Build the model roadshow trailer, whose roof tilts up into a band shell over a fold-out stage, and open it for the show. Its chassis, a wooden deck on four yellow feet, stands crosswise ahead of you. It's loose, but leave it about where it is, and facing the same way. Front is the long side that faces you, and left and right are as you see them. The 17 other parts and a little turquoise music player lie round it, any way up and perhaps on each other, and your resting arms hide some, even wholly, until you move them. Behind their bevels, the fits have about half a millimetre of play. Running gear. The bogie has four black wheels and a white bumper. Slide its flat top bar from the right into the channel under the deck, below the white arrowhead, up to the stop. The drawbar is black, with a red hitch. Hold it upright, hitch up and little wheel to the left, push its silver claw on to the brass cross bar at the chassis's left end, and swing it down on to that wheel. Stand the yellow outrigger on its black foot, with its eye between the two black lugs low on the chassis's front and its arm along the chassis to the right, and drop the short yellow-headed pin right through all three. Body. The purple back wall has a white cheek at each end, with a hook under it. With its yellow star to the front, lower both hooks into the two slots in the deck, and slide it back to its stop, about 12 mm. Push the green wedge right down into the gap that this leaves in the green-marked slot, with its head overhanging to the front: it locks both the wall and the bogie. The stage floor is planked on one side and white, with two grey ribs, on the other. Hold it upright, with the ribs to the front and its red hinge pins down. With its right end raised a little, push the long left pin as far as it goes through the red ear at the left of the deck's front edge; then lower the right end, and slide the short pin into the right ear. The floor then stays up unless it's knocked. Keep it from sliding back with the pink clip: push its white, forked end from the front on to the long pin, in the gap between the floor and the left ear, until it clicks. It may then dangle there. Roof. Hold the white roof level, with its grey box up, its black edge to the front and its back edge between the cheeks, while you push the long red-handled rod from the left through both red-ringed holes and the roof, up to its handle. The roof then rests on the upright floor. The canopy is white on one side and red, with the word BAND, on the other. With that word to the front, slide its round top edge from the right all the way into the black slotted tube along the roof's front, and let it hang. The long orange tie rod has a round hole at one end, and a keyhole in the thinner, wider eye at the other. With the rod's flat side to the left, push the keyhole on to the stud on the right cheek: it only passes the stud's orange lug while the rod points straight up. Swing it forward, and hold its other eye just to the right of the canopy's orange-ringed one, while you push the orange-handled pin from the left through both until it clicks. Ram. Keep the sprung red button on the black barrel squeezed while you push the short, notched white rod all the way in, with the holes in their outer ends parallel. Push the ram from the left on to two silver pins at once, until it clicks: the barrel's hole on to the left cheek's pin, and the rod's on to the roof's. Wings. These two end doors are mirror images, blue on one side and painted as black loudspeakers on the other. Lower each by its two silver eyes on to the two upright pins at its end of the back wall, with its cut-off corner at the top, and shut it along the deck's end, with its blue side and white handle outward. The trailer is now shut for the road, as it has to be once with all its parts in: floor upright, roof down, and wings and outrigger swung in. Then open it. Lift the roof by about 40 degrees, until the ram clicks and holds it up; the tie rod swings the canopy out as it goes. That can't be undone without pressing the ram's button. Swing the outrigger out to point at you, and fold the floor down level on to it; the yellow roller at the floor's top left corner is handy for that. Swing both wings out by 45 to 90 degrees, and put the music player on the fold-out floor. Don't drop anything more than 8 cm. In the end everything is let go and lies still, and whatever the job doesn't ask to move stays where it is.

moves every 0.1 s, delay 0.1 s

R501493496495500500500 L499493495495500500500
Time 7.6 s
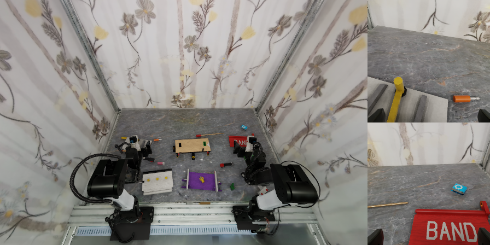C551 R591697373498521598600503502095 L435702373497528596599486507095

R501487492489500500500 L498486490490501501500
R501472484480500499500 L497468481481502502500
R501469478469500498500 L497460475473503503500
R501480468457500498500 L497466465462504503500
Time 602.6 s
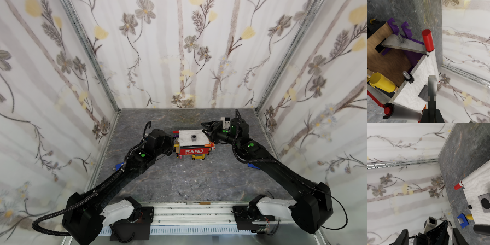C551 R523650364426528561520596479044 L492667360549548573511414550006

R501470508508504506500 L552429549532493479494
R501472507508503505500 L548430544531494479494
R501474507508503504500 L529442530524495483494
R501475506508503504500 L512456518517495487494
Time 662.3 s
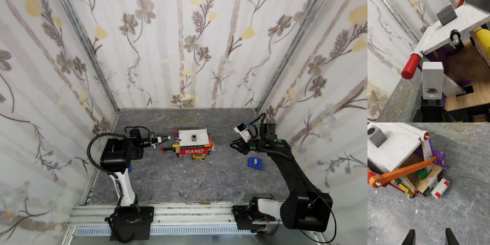C551 R568679357437564543567517573030 L478693374597506525518558420020

R500506499519478499500 L520483488515513499490
R489496495512485501500 L509491496508506499490
R489495495506491503500 L503496500503503500490
R491496495503494504500 L500499500
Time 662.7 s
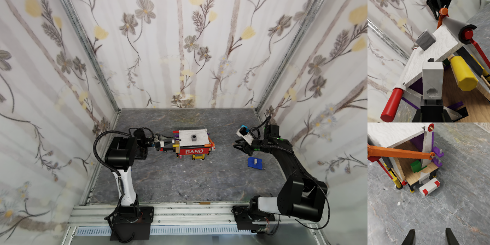C551 R573682359433561542553500585030 L485690370599502513508568428020

R491497495501495504500
R492497495500496505500
R492498495500497505500
R492498495499497505500
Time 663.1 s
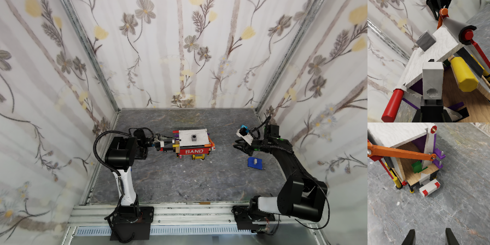C551 R572682359432560542551497586030 L485690369599502513508569428020

R492498495499497505500
R492498495499497505500
R492498495499497505500
R492498495499497505500
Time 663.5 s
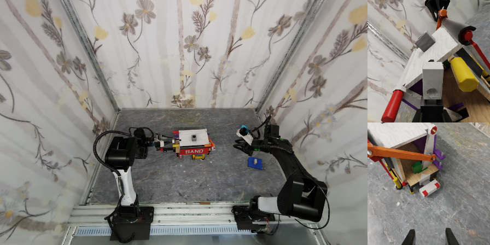C551 R572682359432560542551497586030 L485689369599502511507569428020

R492499495499497504500
R492499495499497504500
R493499495499498504500
R494500496499498504500
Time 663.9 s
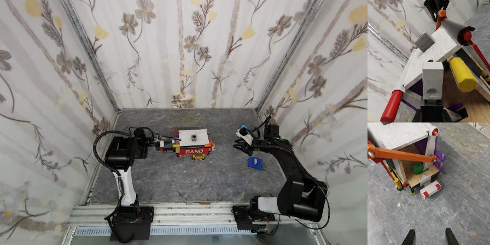C551 R572682359431559542550497587030 L485690369599502511507568427020

R495500496499498503500
R495500496499498503500
R495500496498498503500
R495500496498498503500
R495500496498499503500
R495501496498499503500
R495500496498499503500
R495500496498499503500
R495500496498499503500
R495500496498499503500
R495500496498499503500
R495500497498498503500
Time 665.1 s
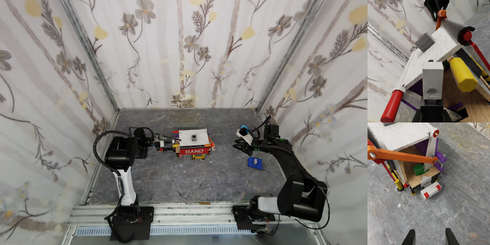C551 R571681358430558542550497587030 L485690369599502511507568427020

R496501497499499502500
R497502497
R498502498
hold
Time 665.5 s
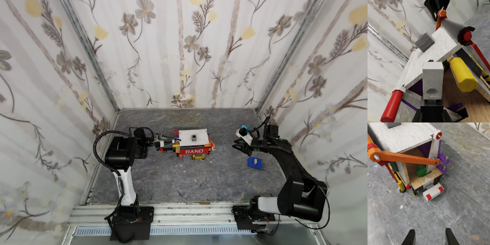C551 R570681358429558541549498587030 L485689369599502511507568427020

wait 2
L501501500
L502501500
L503501500
L503501501
L503502500
L503501500
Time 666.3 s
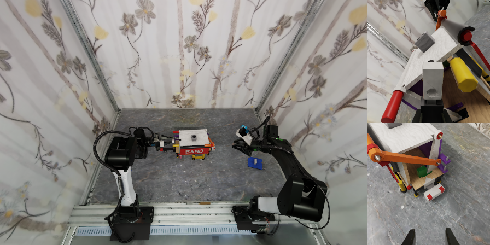C551 R570682358429557540549499587030 L485689369599502511506569428020

L503502499
L503502499
L503502499
L503502500
L503502500
L502502500
L502502500
L501501500
L501501500
L501502500
L501502500
L501502500
L501501500
L501502500
L501502500
L501502500
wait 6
L501500500
L502500500
L502500500
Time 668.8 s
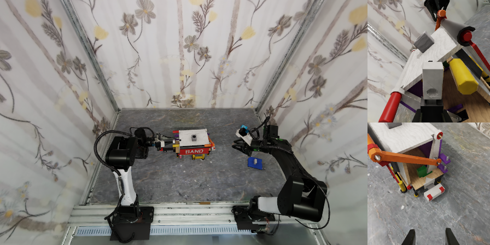C551 R570682358429557540549499587030 L486690369599502510506569428020

L502500501
hold
hold
hold
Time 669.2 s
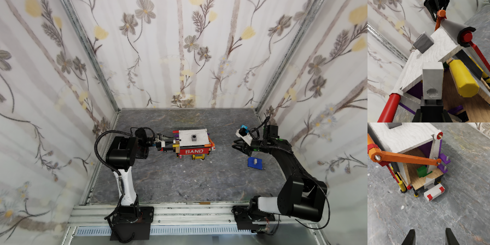C551 R570682358429557540549499587030 L487690369599502510506569428020

hold
L501500501
L502500501
L502500501
L502500501
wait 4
L501500500
hold
L502500500
L502500500
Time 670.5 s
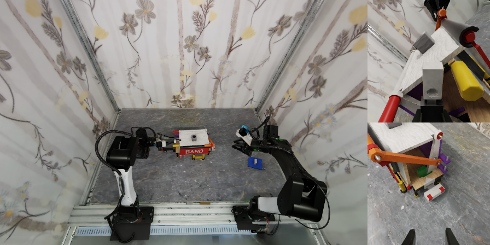C551 R570682358429557540549499587030 L488690370599502510506569428020

L503500501
L503500501
L503500501
L503501501
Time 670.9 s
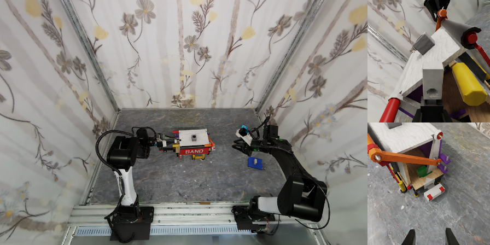C551 R570682358429557540549499587030 L489690370599502510506569428020

L503500501
L503500501
L504500500
L505499500
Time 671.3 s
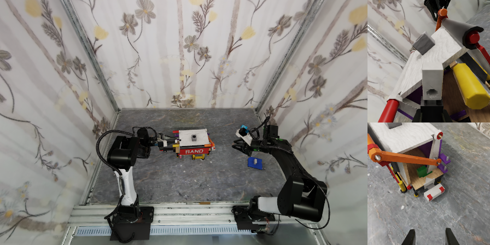C551 R570682358429557540549499587030 L489690370599502511506569427020

L506499500
L506500500
L507499501
L507500501
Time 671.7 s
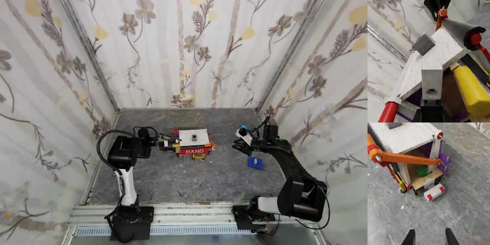C551 R570682358429557540549499587030 L491690370599502511506569427020

L506499501
L506499500
L505500500
L505499500
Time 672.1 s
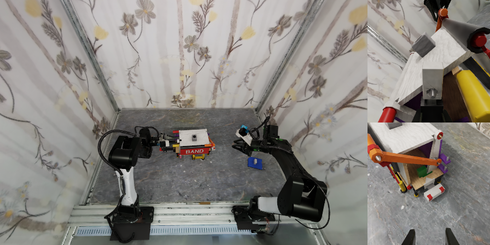C551 R570682358429557540549499587030 L493690370599502511506569427020

L503499500
hold
hold
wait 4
L501499500500500499517
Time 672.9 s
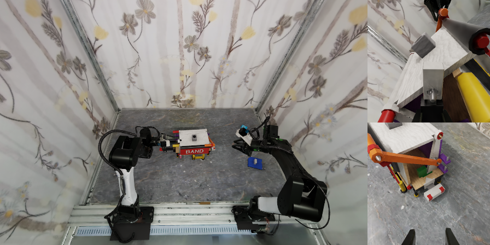C551 R570682358429557540549499587030 L493690370599502511506568427020

L501499500500500499517
L501499500500500499513
L497500501
L496501501
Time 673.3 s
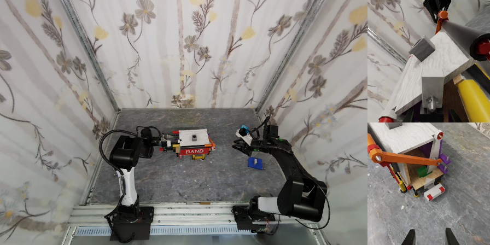C551 R570682358429557540549499587030 L494689370600502510506568427035

L496501501
L492502501
L489502501
L482502500500499501500
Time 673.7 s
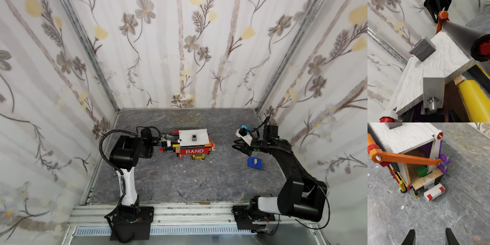C551 R570682358429557540549499587030 L494689370599501510506569427035

L478502499
L475502498
L481500495
L485499493
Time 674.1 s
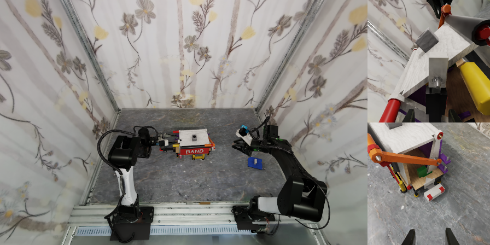C551 R570682358429557540549499587030 L489690372599502513508568427035

L486499491
L484498492
L483498492
L484498491
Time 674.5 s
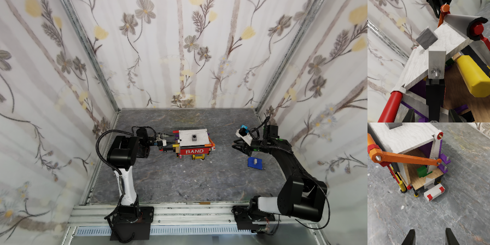C551 R570682358429557540549499587030 L487690372599502513508568427035

L485498491
L488497491
L491496492
L493497492
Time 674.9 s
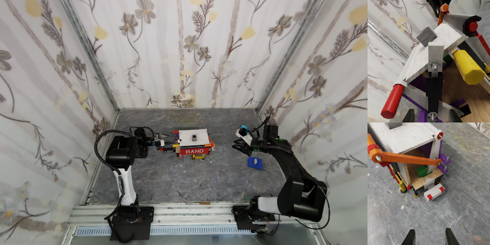C551 R570682358429557540549499587030 L485691371599502512508568427035

L493496492
L493496493
L493496493
L493496493
L493496493
L493496493
L494496494
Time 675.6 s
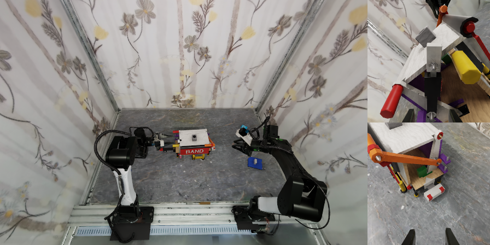C551 R570682358429557540549499587030 L484691370599502512507568427035

L496497496
L498499498
hold
hold
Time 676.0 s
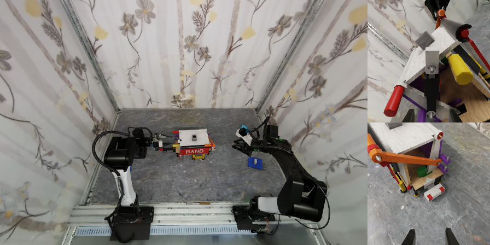C551 R570682358429557540549499587030 L483690369599502511506569428035

hold
hold
L489502499490491503500
L477503497480482506500
L466504497471474509500
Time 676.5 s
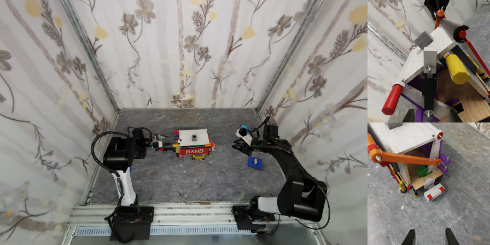C551 R570682358429557540549499587030 L480689367599504515509564423035

L462509499465470511500
L461521498459469511500
L460529495454468511500
L459531492453467510500
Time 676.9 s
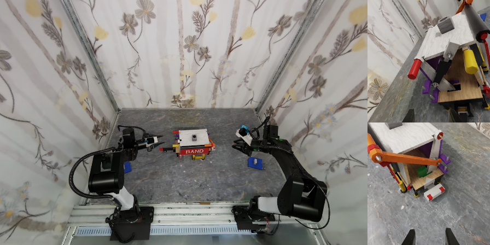C551 R570682358429557540549499587030 L468686367589521541529542414035

L458529490453467511500
L457525490454467511500
L456521491454467511500
L455519489455466510500
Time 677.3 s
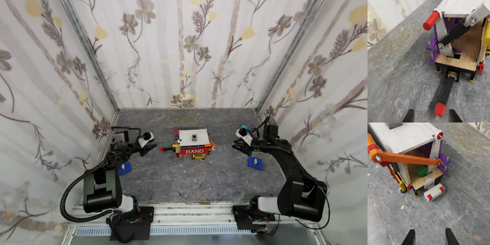C551 R570682358429557540549499587030 L457691365572546552551515415035

L455519486455466510500
L455519483456465511500
L454517483456465511500
L454518482456465511500
